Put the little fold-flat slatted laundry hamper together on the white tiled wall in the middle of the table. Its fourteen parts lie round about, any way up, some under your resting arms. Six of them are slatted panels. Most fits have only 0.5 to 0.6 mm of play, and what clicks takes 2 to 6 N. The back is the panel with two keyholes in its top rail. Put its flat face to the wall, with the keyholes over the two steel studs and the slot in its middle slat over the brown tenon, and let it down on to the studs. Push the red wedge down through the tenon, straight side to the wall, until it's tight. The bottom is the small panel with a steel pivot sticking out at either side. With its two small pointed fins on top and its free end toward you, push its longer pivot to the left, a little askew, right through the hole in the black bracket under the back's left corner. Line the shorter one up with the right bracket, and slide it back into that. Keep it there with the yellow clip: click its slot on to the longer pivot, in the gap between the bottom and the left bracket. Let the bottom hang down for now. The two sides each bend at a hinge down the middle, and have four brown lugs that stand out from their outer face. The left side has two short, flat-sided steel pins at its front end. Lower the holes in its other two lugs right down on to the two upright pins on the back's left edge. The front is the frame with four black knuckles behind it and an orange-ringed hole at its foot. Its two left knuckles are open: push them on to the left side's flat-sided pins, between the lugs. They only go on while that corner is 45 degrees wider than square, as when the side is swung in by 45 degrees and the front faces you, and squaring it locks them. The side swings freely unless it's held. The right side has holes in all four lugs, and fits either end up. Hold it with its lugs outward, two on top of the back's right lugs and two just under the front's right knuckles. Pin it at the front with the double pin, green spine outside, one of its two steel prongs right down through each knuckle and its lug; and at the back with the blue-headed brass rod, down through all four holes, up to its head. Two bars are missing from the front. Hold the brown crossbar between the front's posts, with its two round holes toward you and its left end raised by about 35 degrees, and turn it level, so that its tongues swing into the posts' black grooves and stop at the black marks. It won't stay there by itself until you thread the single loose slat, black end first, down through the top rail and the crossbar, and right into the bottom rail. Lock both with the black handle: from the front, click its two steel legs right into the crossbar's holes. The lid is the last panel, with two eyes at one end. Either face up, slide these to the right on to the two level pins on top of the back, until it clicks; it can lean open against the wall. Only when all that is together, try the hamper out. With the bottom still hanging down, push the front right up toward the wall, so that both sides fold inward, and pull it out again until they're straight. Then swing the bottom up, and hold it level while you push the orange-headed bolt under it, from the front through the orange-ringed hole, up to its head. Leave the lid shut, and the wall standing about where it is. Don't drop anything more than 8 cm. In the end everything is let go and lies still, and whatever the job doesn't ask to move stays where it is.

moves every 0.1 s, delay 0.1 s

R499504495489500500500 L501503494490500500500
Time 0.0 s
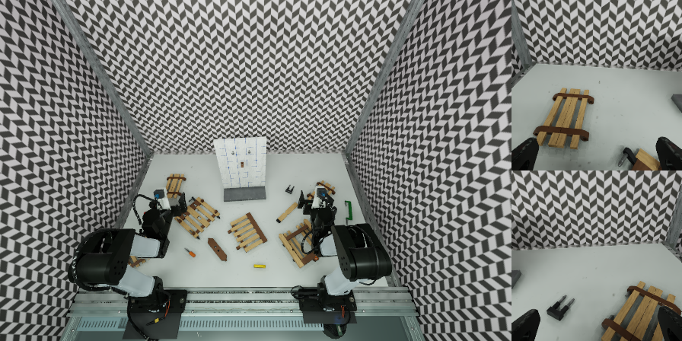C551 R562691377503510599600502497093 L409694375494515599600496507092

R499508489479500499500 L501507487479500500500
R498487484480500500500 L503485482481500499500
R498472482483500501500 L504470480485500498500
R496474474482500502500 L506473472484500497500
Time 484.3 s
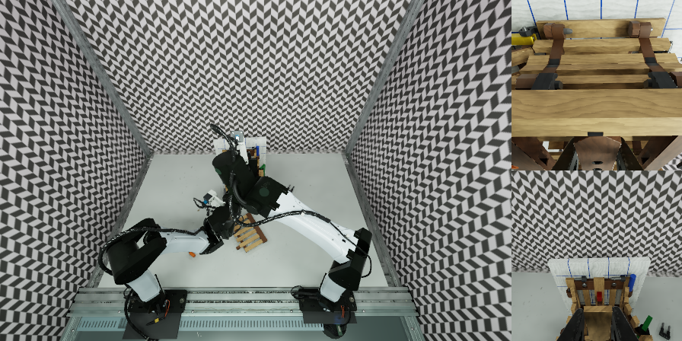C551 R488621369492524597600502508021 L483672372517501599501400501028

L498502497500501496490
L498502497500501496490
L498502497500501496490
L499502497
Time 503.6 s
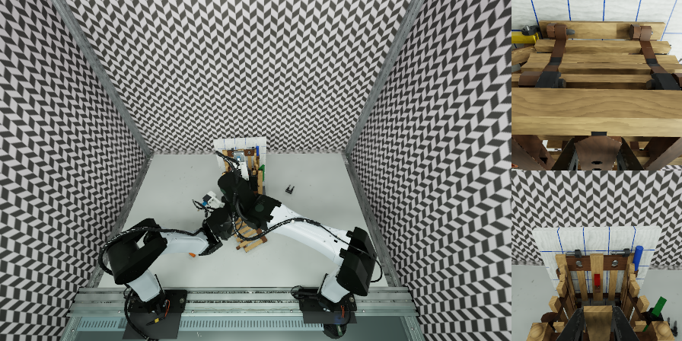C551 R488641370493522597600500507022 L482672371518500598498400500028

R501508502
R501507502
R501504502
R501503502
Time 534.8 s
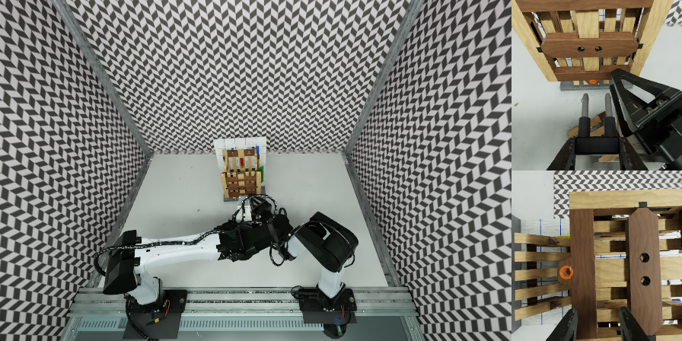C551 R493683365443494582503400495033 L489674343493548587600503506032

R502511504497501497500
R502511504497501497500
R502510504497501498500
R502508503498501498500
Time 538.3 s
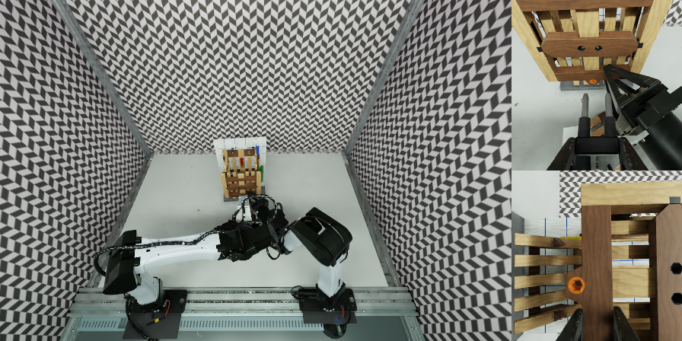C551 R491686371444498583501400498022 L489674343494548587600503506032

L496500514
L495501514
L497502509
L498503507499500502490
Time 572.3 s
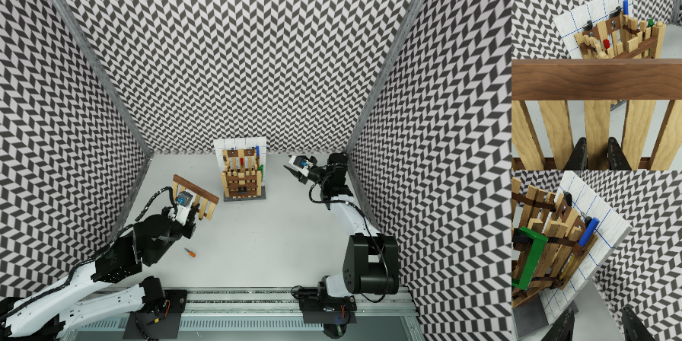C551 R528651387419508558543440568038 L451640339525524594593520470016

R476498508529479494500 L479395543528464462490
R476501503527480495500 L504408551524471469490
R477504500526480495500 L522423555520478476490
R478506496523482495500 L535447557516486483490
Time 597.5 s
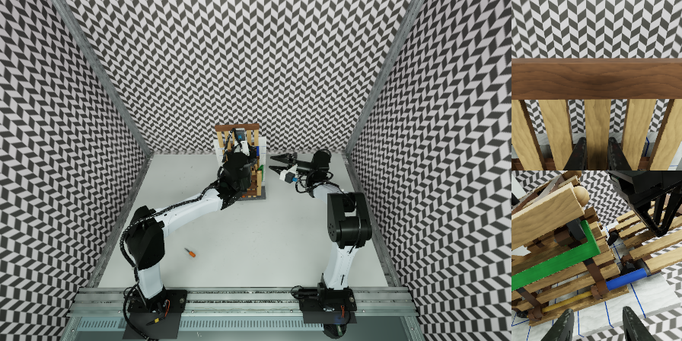C551 R513658389402495520512408537038 L487634398494497600600499506016

L509499498502504498490
L511499498502505498490
L511499498502505498490
L511499498502505498490
L510499498502505498490
L510500498502505498490
L510500498502505498490
L510500498502505498490
L510500498502505498490
L510500498502505498490
L510500498502504498490
L510499498502504498490
L510500498502504498490
L510499498502504498490
L510500498502504498490
L504509501494502501490
L498517504487499503490
L499518504488499503490
L496520504486498504490
L493521504484497505490
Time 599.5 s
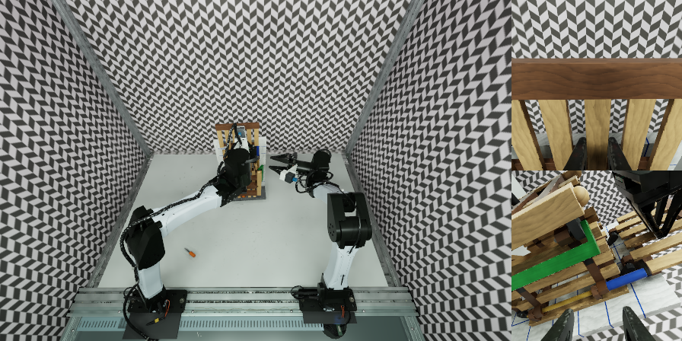C551 R513658389402495520512408537038 L487634399494503600600499506016

L493523504480497505490
L493525503478498505490
L492525503477498506490
L491524502477498506490
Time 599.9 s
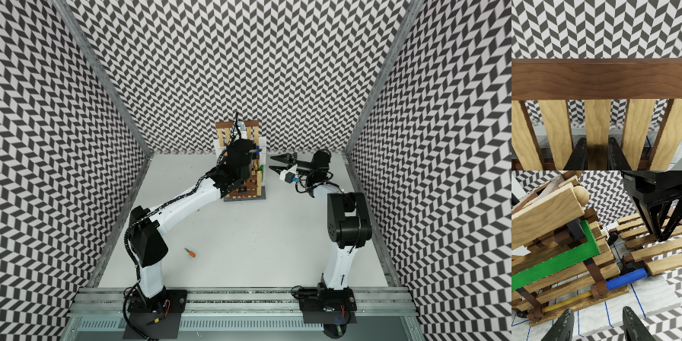C551 R513658389402495520512408537038 L487634401495518598600499506016

L493513505483497503490
L495501508490497501490
L495500506494497501490
L493500504498497501490
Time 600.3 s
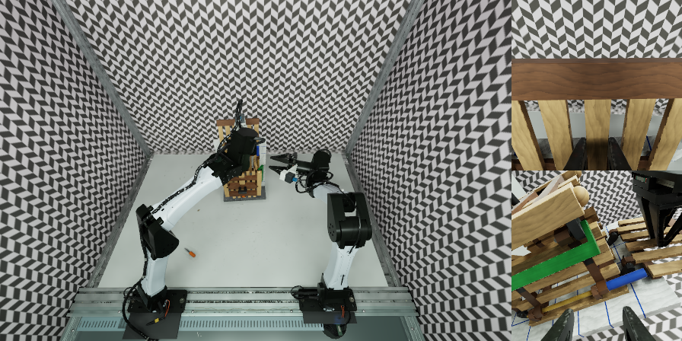C551 R513658389402495520512408537038 L488635403495531595600499505016

L492500503500497501490
L492499502501497501490
L492499502501497501490
L492499502501497501490
L492499502501497501490
L492500502501497501490
L493500502501497501490
L493500502501497501490
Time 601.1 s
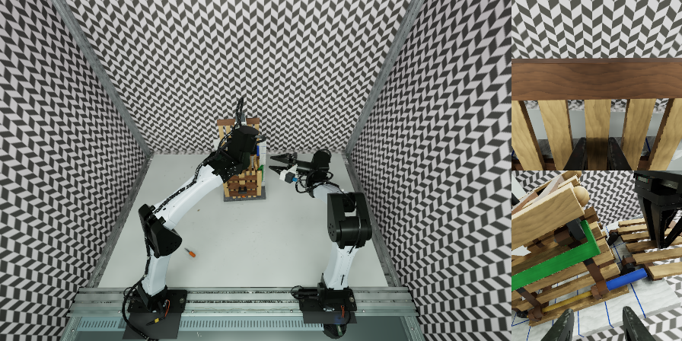C551 R513658389402495520512408537038 L488635403496532595600499505016

L493500502501497501490
L493500502500497501490
L493500502500497501490
L493500502500497501490
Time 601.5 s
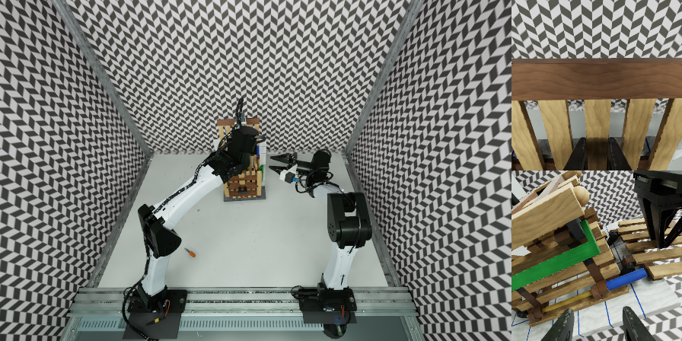C551 R513658389402495520512408537038 L488635403496532595600498505016

L494500502500497501490
L494500502500497501490
L495500501
L495500501
L496500501
L496499500
L496499500
L496500500
L497499500
L497499500
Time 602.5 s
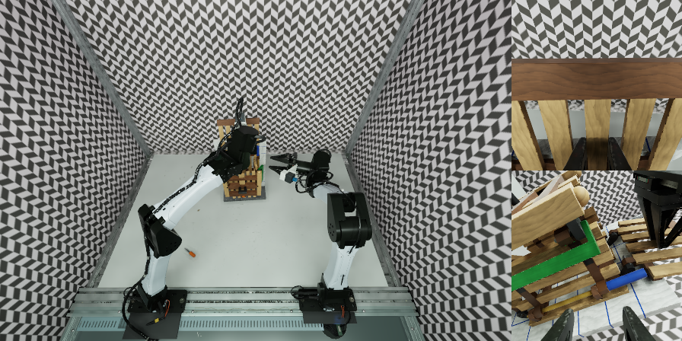C551 R513658389402495520512408537038 L488635403496532595600498505016

L497500500
L497500500
L497500500
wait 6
L497500500500499501514
L496500501500499501510
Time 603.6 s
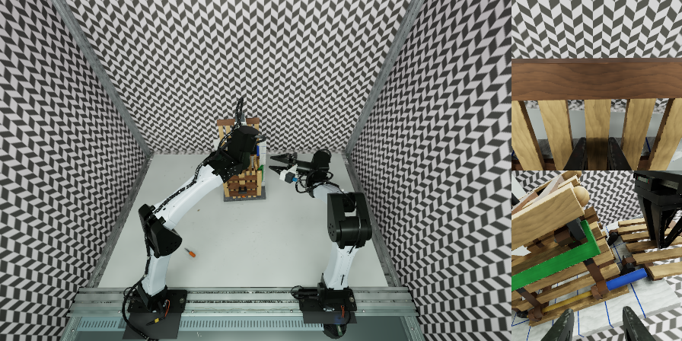C551 R513658389402495520512408537038 L488635403495532595600498506017

L497500500500499501508
L499500499
L500498493500501504500
L500496487500501504500
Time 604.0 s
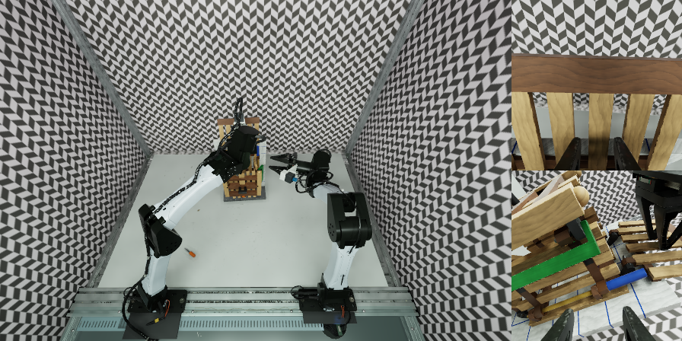C551 R513658389402495520512408537038 L487635403495532595600495507025

L499493482500501504500
L498485476501501503500
L496476474
L495473475502502501500
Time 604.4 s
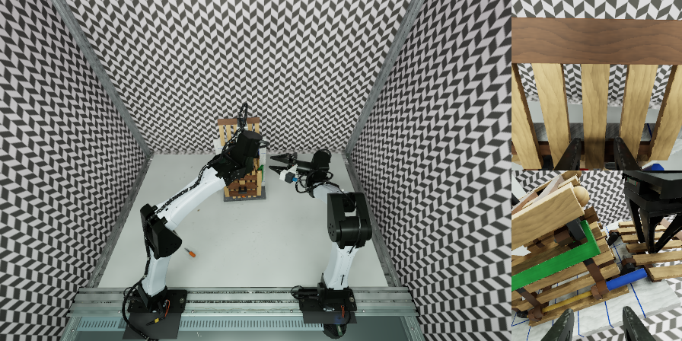C551 R513658389402495520512408537038 L489639400493534594600498508025

L493475480
L491480483
L491484484501500503500
L492485483500501504500
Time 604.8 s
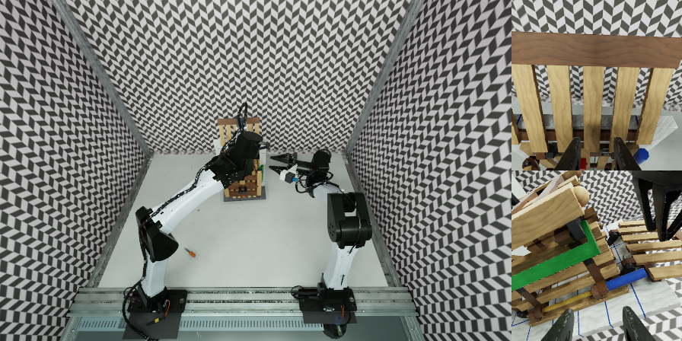C551 R513658389402495520512408537038 L489636397494533594600496508025

L493483481501501503500
L492481481501501503500
L491481484501501503500
L491481487501501503500
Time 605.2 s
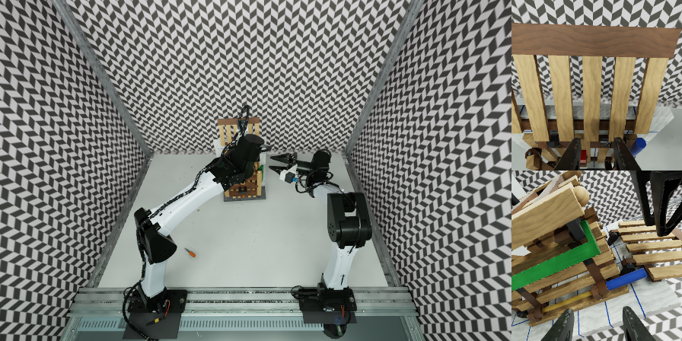C551 R513658389402495520512408537038 L490635394494533594600496508025

L491483489501501503500
L492484490501501503500
L492483490501501503500
L492483490501502503500
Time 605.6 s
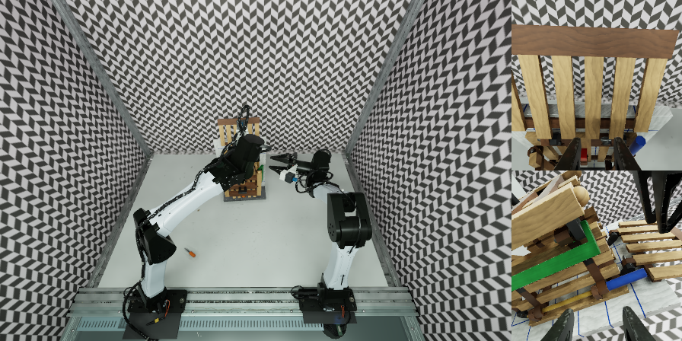C551 R513658389402495520512408537038 L489635394493533594600497508025

L493484491501501502500
L495487494
L498495498
hold
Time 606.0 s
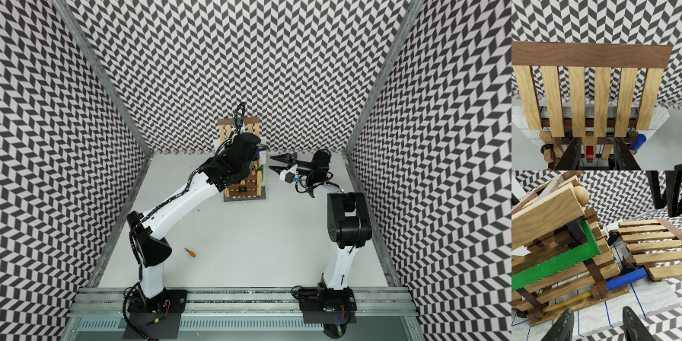C551 R513658389402495520512408537038 L487630391494532595600497507025

L502502502
L502501502
L502501502
L502503502
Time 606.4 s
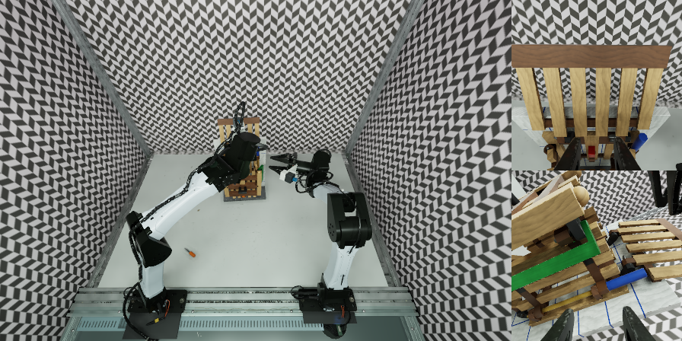C551 R513658389402495520512408537038 L487630391494532595600498507025

L502504502
L502505502
L502505502
L502505502
R513483513490515507491 L496504502498503501500
R526466526481530514491 L491504503497505502500
R529436519473540529495 L479504500495509503500
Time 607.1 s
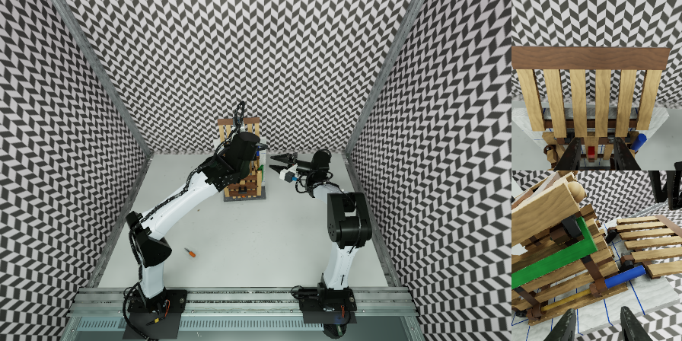C551 R515657392404494529519412543030 L487631391495533594600500506025

R528408507471544541500 L466498498494512502500
R515397487472535553500 L451487490495513500500
R501399474474526562500 L446478484497513498500
R489422466474514566500 L447483477497514498500
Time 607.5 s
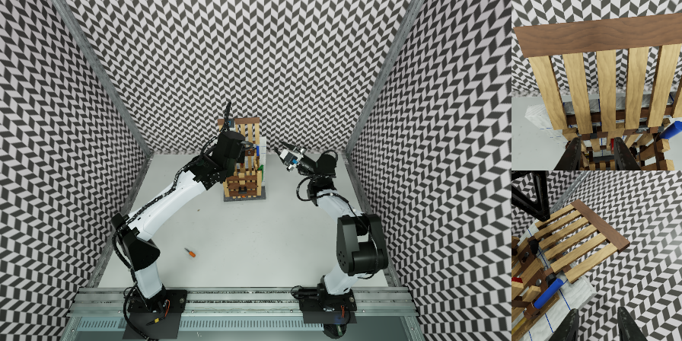C551 R517627388428471563565440547030 L473634391500541591600504498025

R486441464474507568500 L451491474496515499500
R483463464474502566500 L456502471495515500500
R482475463474500565500 L459507468495516500500
R477496463474501558500 L463512462496516500500
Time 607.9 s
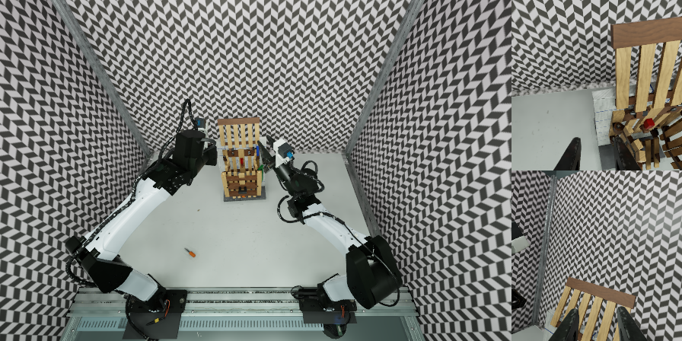C551 R502613373450453573582501557030 L455632383508545589599504489025

R474510463474503551500 L465514458497516500500
R470533466474507537500 L470515455498516499500
R465553471473510525500 L473517454499517498500
R467570476475515509500 L478521453500517498500
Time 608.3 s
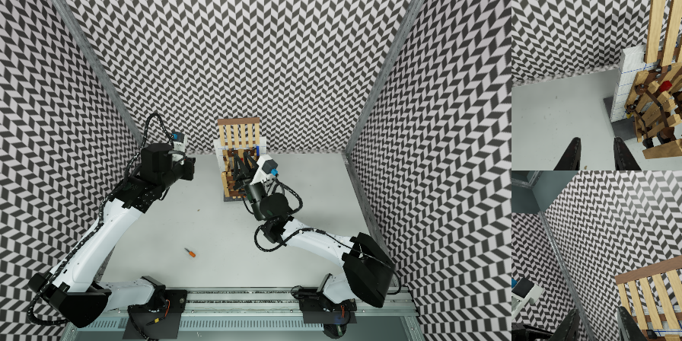C551 R484620359465459584572546552030 L440637371516548586598503480025

R471577478478518498500 L482525452500517498500
R481581481482522486500 L489527452501517498500
R487583483486523477500 L492527454502516498500
R495585491489524468500 L496528458503515498500
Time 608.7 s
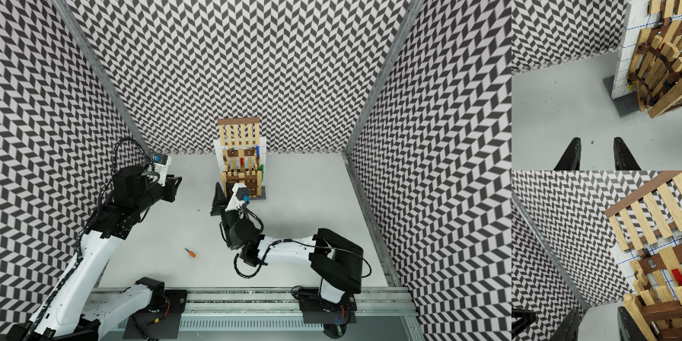C551 R471647351474481595584545531030 L431647356525548584595502470025

R500586497492523462500 L498528462503513497500
R506573510494519465500 L499525470502510497500
R508558520496515471500 L498522476502507498500
R508532525498510482500 L501516482503506498500
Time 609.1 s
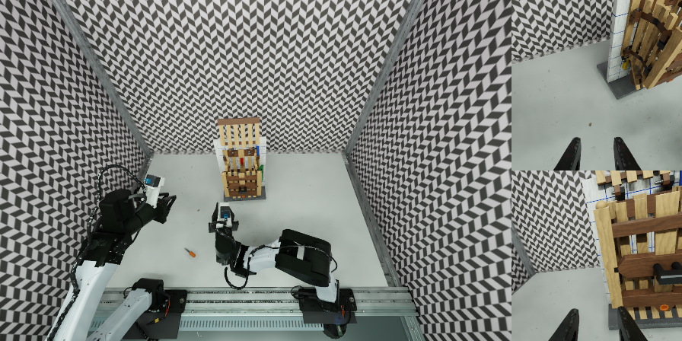C551 R469674351487496599598511514030 L427655345530546583594502465025

R507515528499508489500 L503515486502506498500
R504502519500505495500 L505509491502505498500
R500498509 L505503495502504498500
R498499502 L505500496502504498500
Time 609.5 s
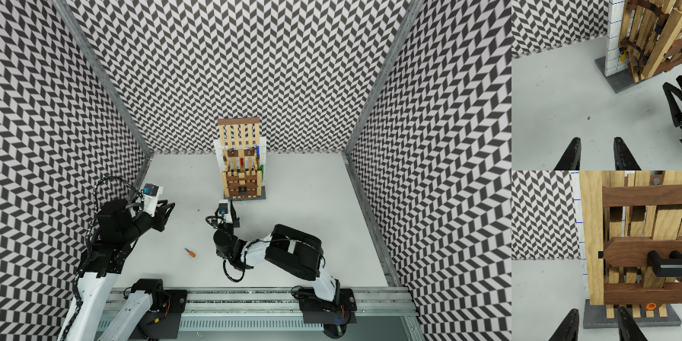C551 R472678358494498600600502506030 L427658343532546583593501464025

R498500501 L504500497502504499500
R498499500 L504500497502503499500
R498499500 L504500497502503499500
R498499500 L503500498502502499500
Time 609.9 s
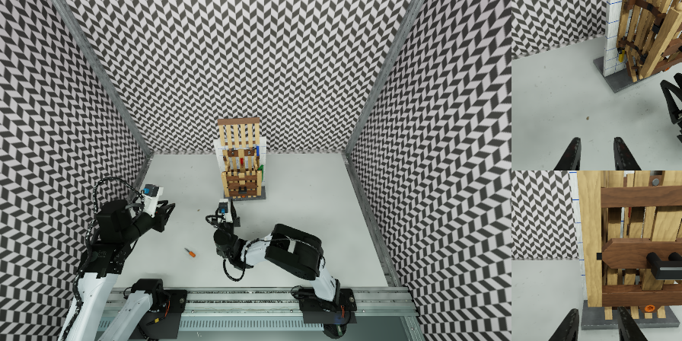C551 R472679358494498600600501506030 L427659342533546583593501462025

R498499500 L503499499
L501498500
L500498501
hold
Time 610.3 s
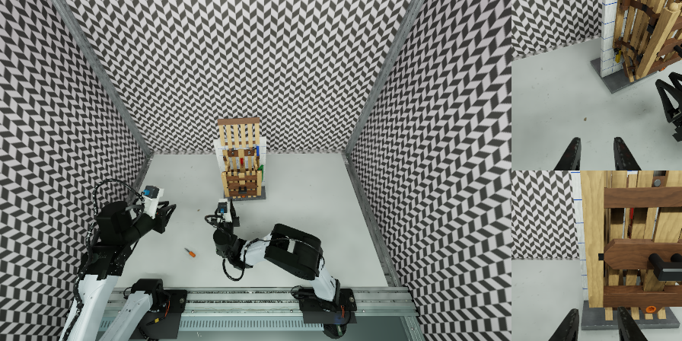C551 R472679359494498600600501506030 L428659342535544583592501461025

hold
hold
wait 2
R499499506
R498499511
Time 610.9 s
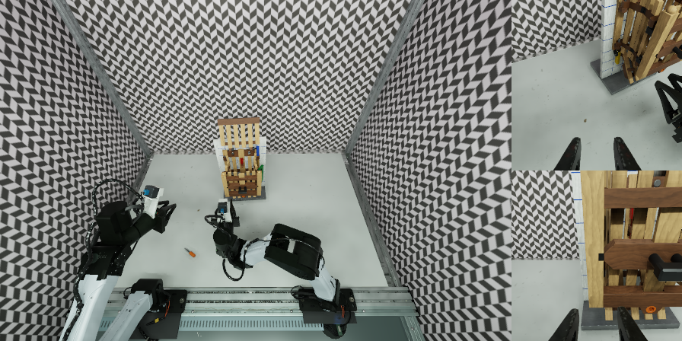C551 R471678359494498600600501506030 L428658342535544583592501461025

R498499514
R499501513
R500503513
R499503512
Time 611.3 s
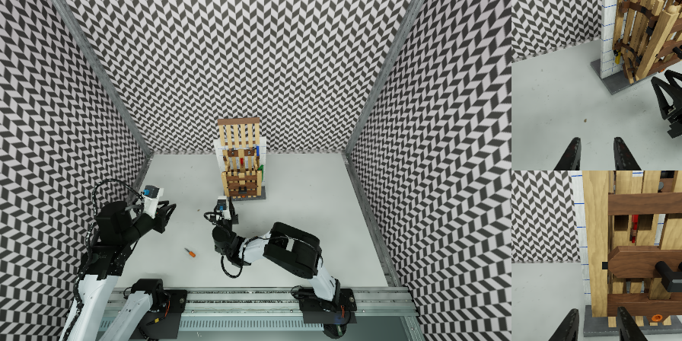C551 R471677362495497600600502505030 L428658342535544583592501461025

R498503512
R498502512
R499502510
R499502507
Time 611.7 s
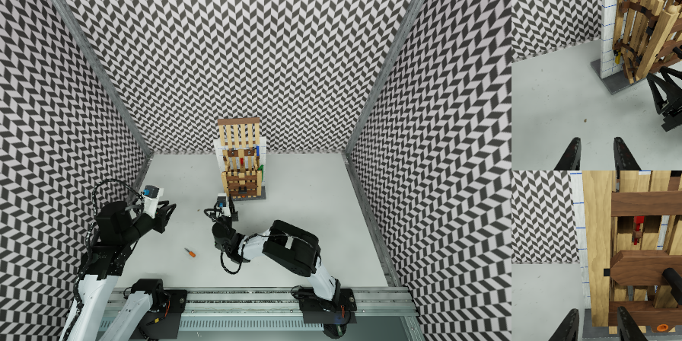C551 R470678365495497600600502505030 L428658342535544583592501461025

R500503505
R500503504
R500502503
R500502503
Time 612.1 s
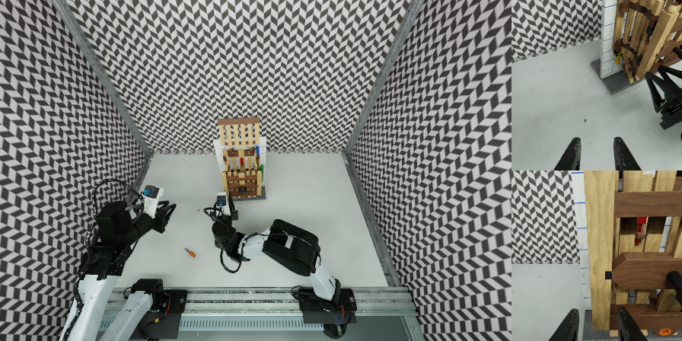C551 R470678365494497600600501506030 L428658342535544583592501461025

R501502503
R501502503
R501502502
hold
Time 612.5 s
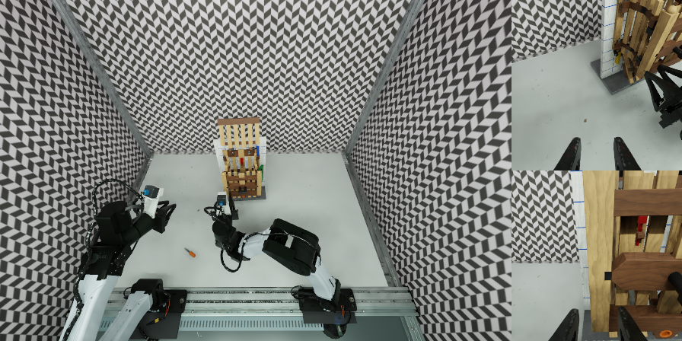C551 R470678366494498600600501506030 L428658342535544583592501461025

hold
hold
hold
R500500503500499500500
R500500506
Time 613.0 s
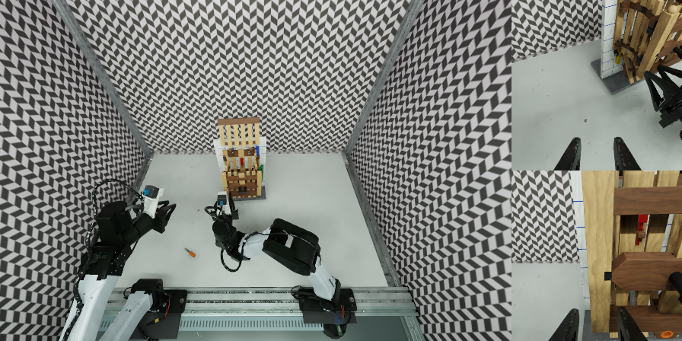C551 R470678366494498600600501506030 L428658342535544583592501461025

R500500509
R500500510
R499499510
R499498509
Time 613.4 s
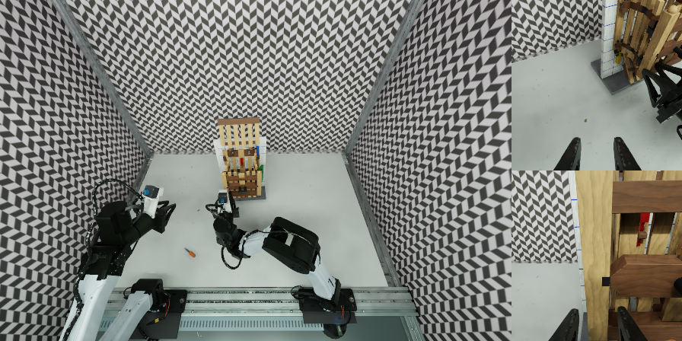C551 R470679369494498600600501506030 L428658342535544583592501461025

R499498506
R499498503
R499498501
R499498500
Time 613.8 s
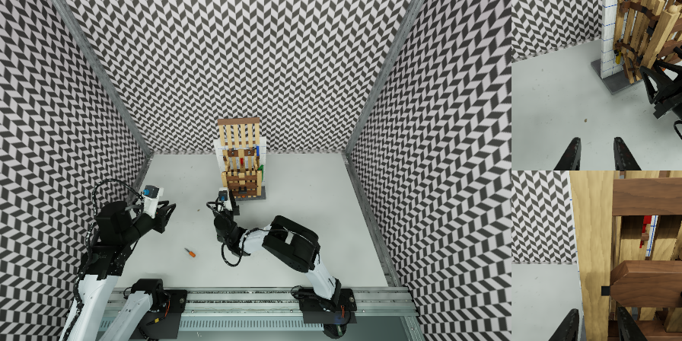C551 R470679370493498600600501507030 L428658342535544583592501461025

hold
hold
hold
R500499500501500500471
R500499500501500500471
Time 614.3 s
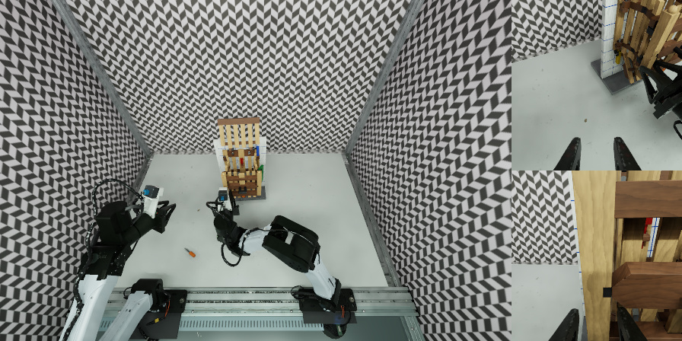C551 R470678370493498600600501507017 L428658342535544583592501461025

R500499500501500500484
R500499500501500500484
R500499500501500500484
hold
